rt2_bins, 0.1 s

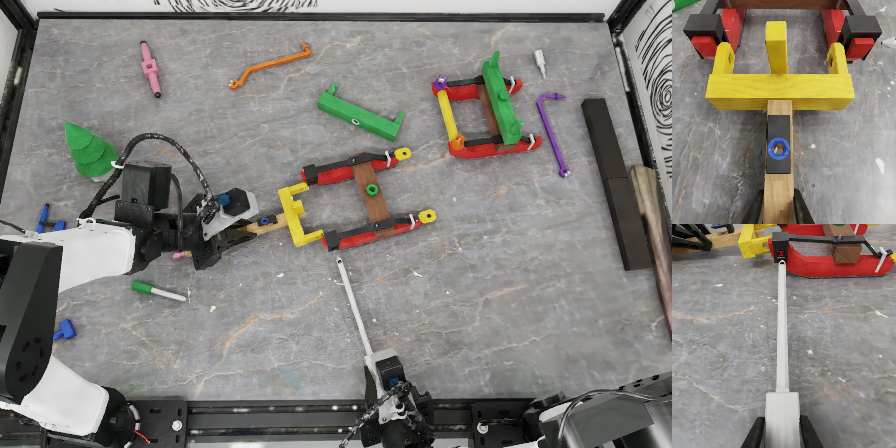R 77 -67 41, 83 26 -49, 29 -96 -1, 20. L 299 130 29, 24 -76 -60, -96 -29 -1, 16. Camera -7 5 853, 36 -2 -93, -1 -100 2

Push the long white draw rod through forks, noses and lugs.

0 128 128 128 128 128 128 232 129 126 128 128 128 128 226
